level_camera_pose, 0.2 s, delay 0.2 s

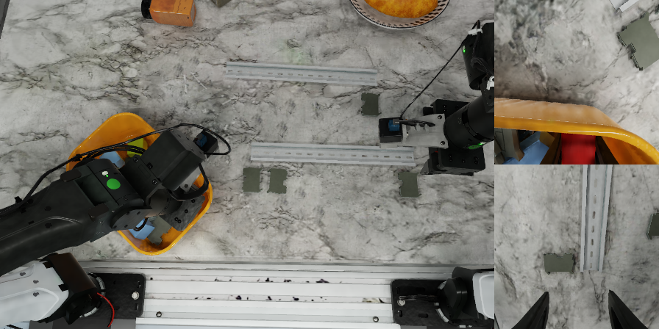R 254 631 216, -19 98 1, 4 0 100, 55. L -137 680 164, 20 95 24, 79 -1 -61, 29. Camera 712, -5 95 30, 100 5 0
R564658304481598501504500600055 L466670291520595524579499439029

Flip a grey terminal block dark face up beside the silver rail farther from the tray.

L466671292520595525578500437044
